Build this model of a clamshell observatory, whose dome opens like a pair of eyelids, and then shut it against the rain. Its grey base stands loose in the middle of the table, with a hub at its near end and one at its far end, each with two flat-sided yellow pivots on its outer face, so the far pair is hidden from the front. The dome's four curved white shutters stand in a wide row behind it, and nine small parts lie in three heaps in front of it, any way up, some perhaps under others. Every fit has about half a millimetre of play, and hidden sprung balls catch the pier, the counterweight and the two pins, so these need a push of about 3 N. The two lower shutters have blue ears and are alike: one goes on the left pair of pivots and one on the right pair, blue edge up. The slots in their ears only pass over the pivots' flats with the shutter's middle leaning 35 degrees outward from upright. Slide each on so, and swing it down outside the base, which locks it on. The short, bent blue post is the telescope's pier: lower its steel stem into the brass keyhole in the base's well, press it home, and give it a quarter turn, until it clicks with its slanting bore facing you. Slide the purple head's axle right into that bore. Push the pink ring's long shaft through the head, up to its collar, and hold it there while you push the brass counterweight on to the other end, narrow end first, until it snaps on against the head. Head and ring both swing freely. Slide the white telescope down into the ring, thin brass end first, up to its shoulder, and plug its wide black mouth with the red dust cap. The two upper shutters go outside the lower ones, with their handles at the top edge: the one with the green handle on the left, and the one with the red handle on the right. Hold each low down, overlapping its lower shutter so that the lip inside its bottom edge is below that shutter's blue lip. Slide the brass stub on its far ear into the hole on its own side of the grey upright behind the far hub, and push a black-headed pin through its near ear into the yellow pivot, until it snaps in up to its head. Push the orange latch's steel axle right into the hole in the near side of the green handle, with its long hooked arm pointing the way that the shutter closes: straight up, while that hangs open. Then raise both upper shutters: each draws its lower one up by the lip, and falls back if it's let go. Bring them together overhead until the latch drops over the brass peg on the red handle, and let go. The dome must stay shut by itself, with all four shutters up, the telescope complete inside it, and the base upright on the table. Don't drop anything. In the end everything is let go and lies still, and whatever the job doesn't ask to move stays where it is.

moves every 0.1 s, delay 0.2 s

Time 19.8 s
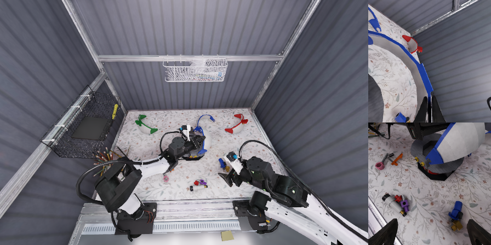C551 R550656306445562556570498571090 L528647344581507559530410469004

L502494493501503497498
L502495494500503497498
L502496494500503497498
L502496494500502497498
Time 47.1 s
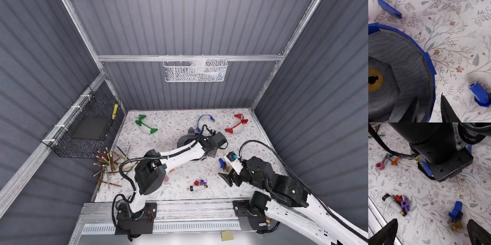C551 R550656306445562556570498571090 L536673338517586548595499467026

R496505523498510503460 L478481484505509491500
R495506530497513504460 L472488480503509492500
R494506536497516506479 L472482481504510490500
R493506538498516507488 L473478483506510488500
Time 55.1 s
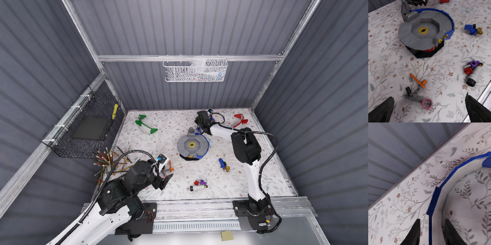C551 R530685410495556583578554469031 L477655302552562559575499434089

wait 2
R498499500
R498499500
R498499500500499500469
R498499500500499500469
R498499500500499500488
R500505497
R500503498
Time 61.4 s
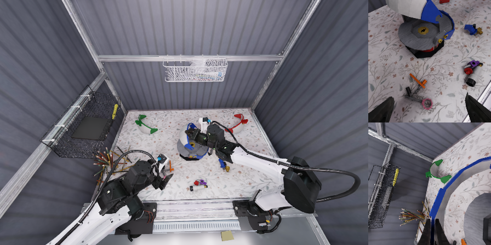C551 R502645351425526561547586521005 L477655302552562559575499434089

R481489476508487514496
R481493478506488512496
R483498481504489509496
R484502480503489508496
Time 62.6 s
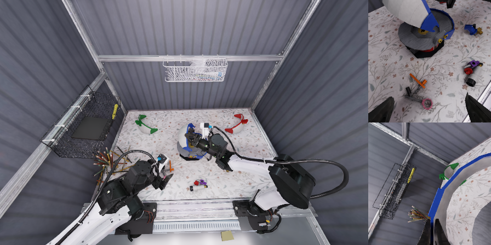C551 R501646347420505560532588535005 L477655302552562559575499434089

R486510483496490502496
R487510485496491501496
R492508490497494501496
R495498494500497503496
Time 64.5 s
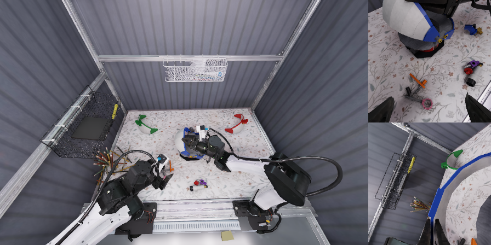C551 R497650342414507551528590534005 L477655302552562559575499434089

R500496500
R501497500
R501497501
R503500500500498502496
R505502500500496504496
R505502500500496504496
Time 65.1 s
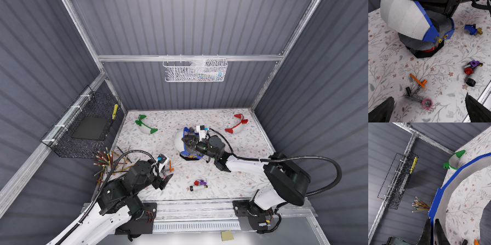C551 R497649342414505551526590535005 L477655302552562559575499434089

R506503501499496504496
R507500502500496506496
R507498502500496506496
R506500502501498504496
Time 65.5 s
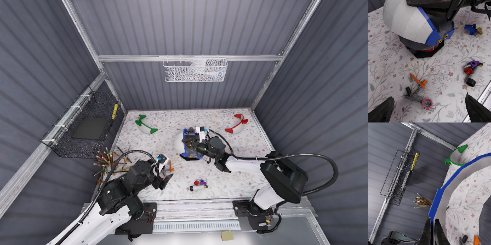C551 R497651341411504546522591534005 L477655302552562559575499434089

R505498502501499503496
R504497502
R504497504
R504498505
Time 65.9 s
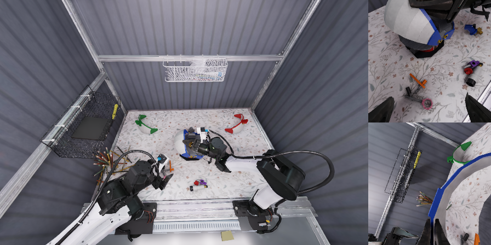C551 R498652340410501543518592535005 L477655302552562559575499434089

R505499505
R505499505
R505499505
R504499505
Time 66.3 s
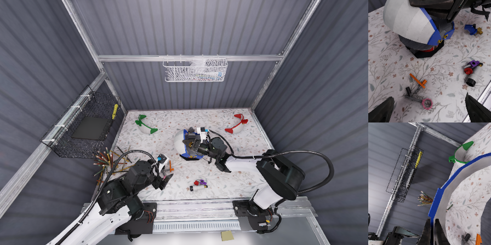C551 R498652340410500543517592535005 L477655302552562559575499434089

R504499505
R504499505
R504499505
R504499505
R504499505
R503499503
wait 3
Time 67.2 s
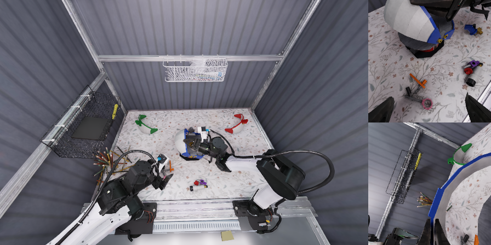C551 R499652341410500544517592535005 L477655302552562559575499434089

R501500501
R502501501501501499496
R502502501
R503502502
R502501502
R502501502
R501501500
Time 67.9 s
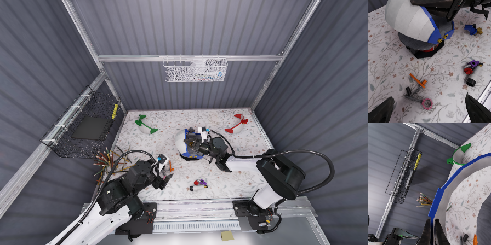C551 R499652341410500544517592535005 L477655302552562559575499434089

hold
R502509501499501497496
R504515503498502496496
R504517503497502495496
R505519503497502495496
R507521503497502496496
R508523503496502496496
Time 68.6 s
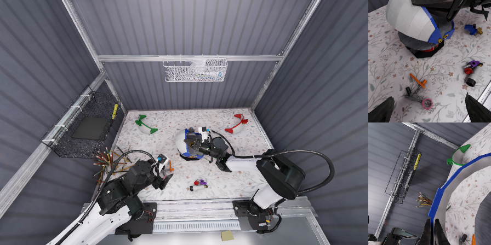C551 R500652341410500544517592535005 L477655302552562559575499434089

R508524503496502495496
R508525504495502495496
R509527504494503495496
R509529505493504494496
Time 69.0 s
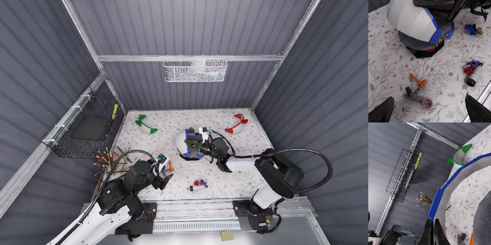C551 R501653341410498543516591537005 L477655302552562559575499434089

R508531506491504493496
R508534507490505491496
R508534507490505491496
R508534507490505491496
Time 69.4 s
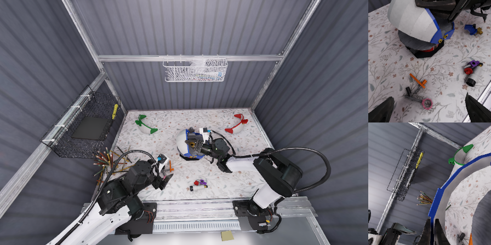C551 R501653341409497542515591539005 L477655302552562559575499434089

R507534507489505491496
R507534507489505492496
R507534507489505492496
R507534507489505492496
R507533506489505492496
R505529505491504493496
R502523502493502493496
R502523502493502493496
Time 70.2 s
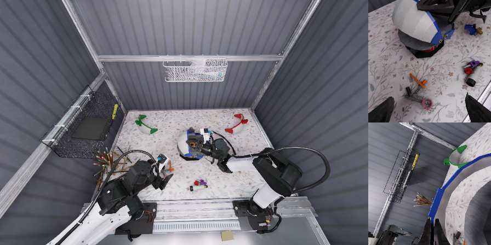C551 R503656342411500545518592536005 L477655302552562559575499434089

R502523502493502493496
R502523502493502493496
R502523502493502493496
R502523502493502493496
R502523502493502493496
R499524502493502488496
R496524503494503483496
R492523502495503478496
R490521502496503477496
R488519502497502476496
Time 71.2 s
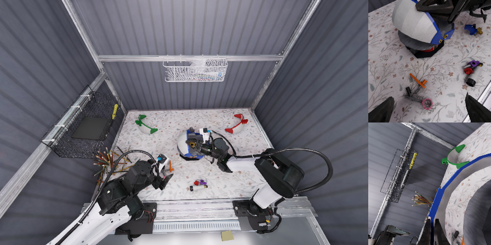C551 R502656342411504545522591536005 L477655302552562559575499434089

R487515502499502475496
R485515502500502473496
R484514502501501472496
R485515501501501471496
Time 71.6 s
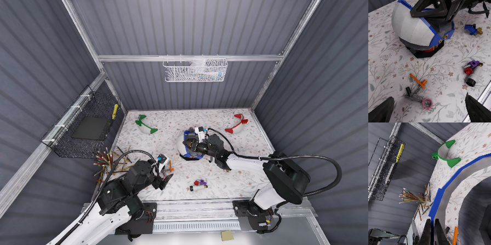C551 R498658342413522545540584536005 L477655302552562559575499434089

R486516501501500471496
R487517501501500472496
R489518501501501473496
R490518501501501473496
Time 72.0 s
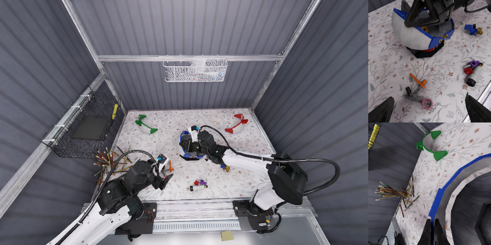C551 R493662342423544545562570537005 L477655302552562559575499434089

R491518501501501474496
R492519501501501474496
R493519501501501474496
R494520501501501474496
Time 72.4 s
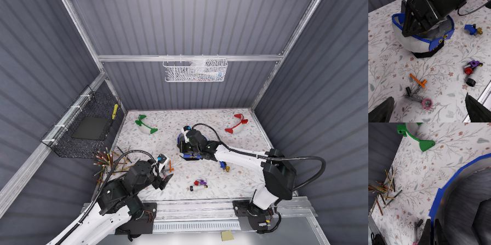C551 R490667342437563546578550538005 L477655302552562559575499434089

R496519502501501476496
R498514501500501483496
R498512501500501486496
R498511500500500487496
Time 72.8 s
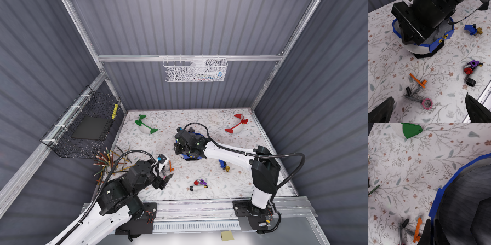C551 R488672341456577546588528538005 L477655302552562559575499434089

R498511500500500486496
R498508500500501491496
R498508500500500491496
R498508500500500490496
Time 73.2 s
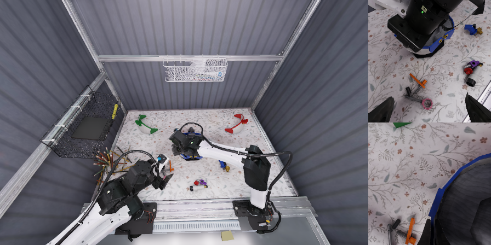C551 R488675341467582547591515538005 L477655302552562559575499434089

R498509500500500489496
R498507500500500493496
R498503500500500496496
R498502500500500498522
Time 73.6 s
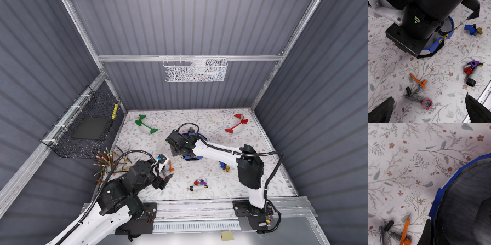C551 R488677341474585547592507538005 L477655302552562559575499434089

R499502500500500498522
R500502500500501498517
R507503503500502496500
R507503503500502496500
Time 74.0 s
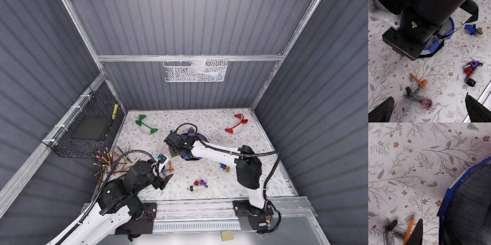C551 R486677340473584546591507540024 L477655302552562559575499434089

R507503503500502496500
R507503503500502496500
R507503503500502496500
R507503503500502497500
R507503503500502497500
R507503503500502497500
R507503503500502497500
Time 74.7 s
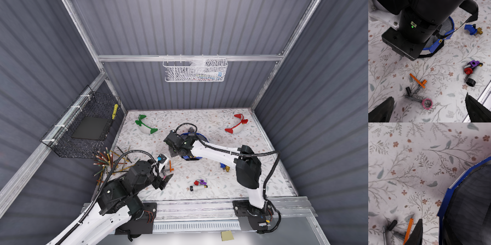C551 R486678340474585546591506540025 L477655302552562559575499434089

R507503503500502497500
R507503503501502497500
R507503503501502497500
R509494500501502497500
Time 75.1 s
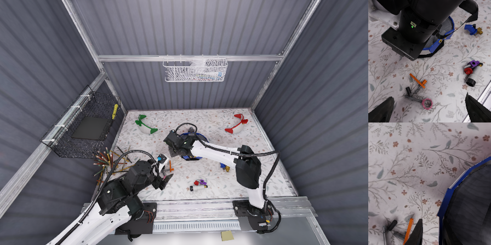C551 R486678340474585546591506540025 L477655302552562559575499434089

R511484498501502497500
R515476494
R518468491501501498500
R525465484502497502500
R526459478503493508500
R518462482504493510500
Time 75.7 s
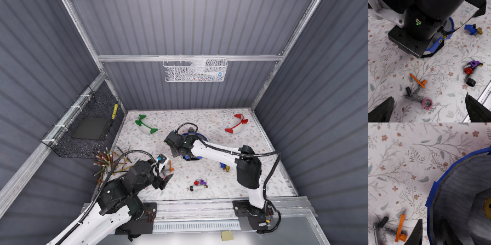C551 R491677339482587546592499538025 L477655302552562559575499434089

R526469480504492507500
R526478480504490507500
R523481478504489509500
R518472479506487514500
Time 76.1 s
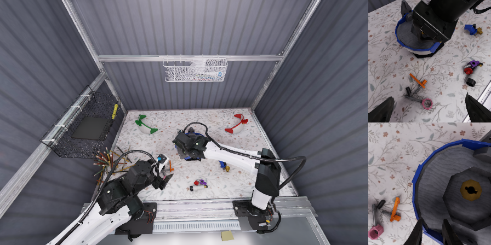C551 R502671334479586547591499542026 L477655302552562559575499434089

R513467480508486517500
R511469479508486517500
R512470478508486517540
R512472478508486517540
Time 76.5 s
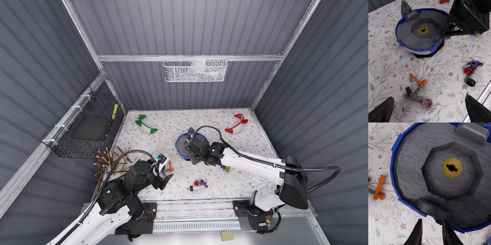C551 R516670328476585547587498549026 L477655302552562559575499434089

R513474479508486516540
R513474478508486515525
R514474478509486515516
R514476478509486514500
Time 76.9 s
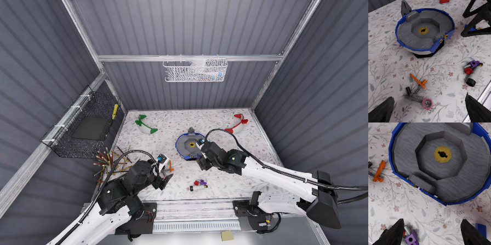C551 R527667321467581549583499556080 L477655302552562559575499434089

R516477477509487514500
R516478476509487513500
R516482476508488511500
R507485481506489509500
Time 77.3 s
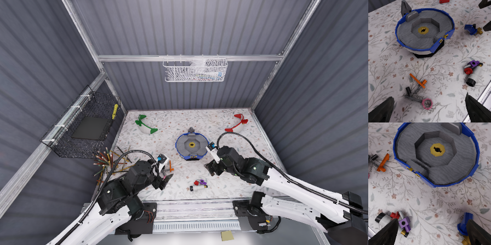C551 R536663317460576552579500562089 L477655302552562559575499434089

R504487483505490508500
R502488485505490508500
R503490485504491508500
R501490486504492508500
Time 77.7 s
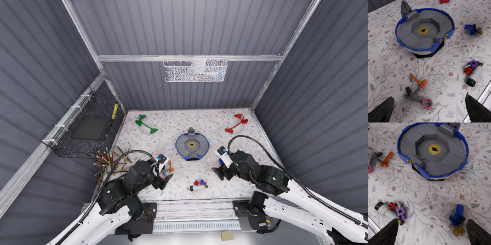C551 R545660312454570555576497565089 L477655302552562559575499434089

R497487487504492509500
R495488489504492509500
R494490490503493509500
R494490491503493509500
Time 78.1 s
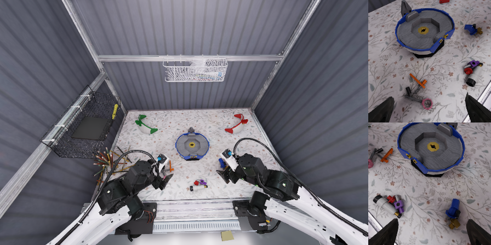C551 R550659309453568556574496567089 L477655302552562559575499434089

R494488491504493509500
R493488492504493509500
R490488493503493509500
R488489494502493509500
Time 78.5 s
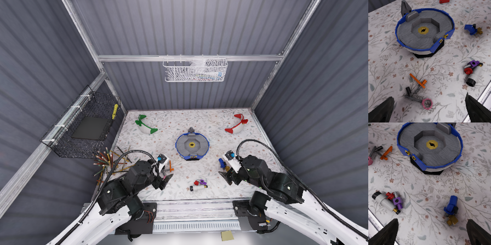C551 R553659307453567557574495567089 L477655302552562559575499434089

R486489495502493509500
R485488495503493509500
R485487496503493510500
R485487496503494510500
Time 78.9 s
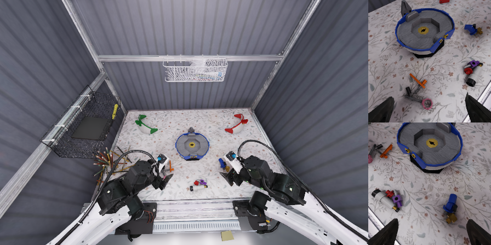C551 R554659307453567557573495568089 L477655302552562559575499434089

R485487496503494510500
R485487496503494510500
R485487496503494510500
R485487496503494510500
R485487496503494510500
R486487496503494510500
R485487496503494510500
R486488498503495509500
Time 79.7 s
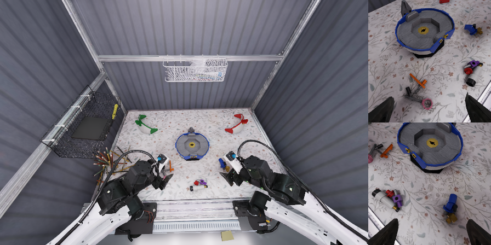C551 R553659307452567556573495568089 L477655302552562559575499434089

R487488499503495508500
R487488499503496508500
R487488499503495508500
R487488499503496508500
R487488499503496508500
R487488499503496508500
R487488500503496508500
R487488500503496508500
R487488499503496508500
R487488499503496508500
R487488499503496508500
R490495505498499504460
R492501511494503500460
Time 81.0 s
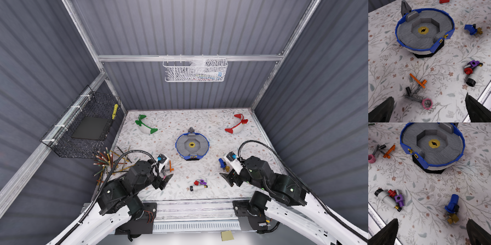C551 R553659306451567556572496569089 L477655302552562559575499434089

R495508516489506496467
R497507519487509495488
R498503519487509496494
R498503518487510497500
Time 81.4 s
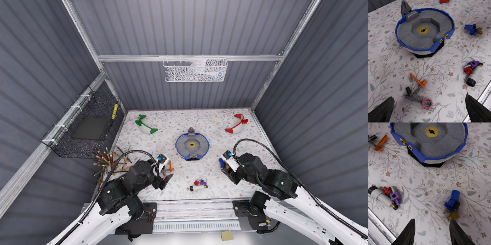C551 R553664309459576551575497566042 L477655302552562559575499434089

R499505517487510496500
R500507517486510496500
R501507517485510495500
R501509517485510495500
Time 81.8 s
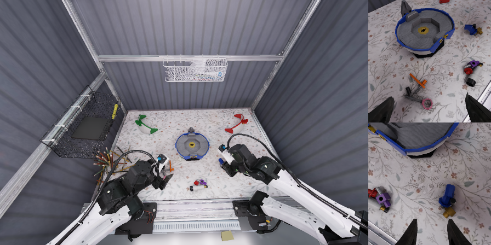C551 R555670315474587541582498557039 L477655302552562559575499434089

R501508516485510495500
R501510515484510495500
R502509514484510496500
R501508511486508497500
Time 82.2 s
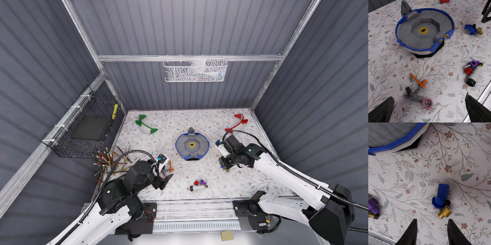C551 R557676321488596527588497548039 L477655302552562559575499434089

R500505508488507498500
R498501503492505499500
R498500502493504500500
R499500502493504500500
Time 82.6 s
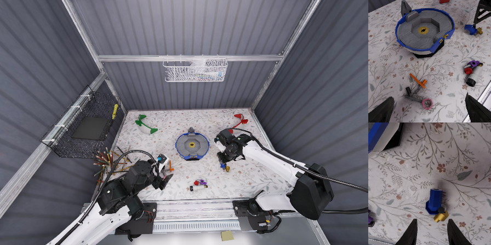C551 R558680325498599514591496541039 L477655302552562559575499434089

R499501504492504500500
R499502504492505500500
R499502503492504500500
R499501502493504500500
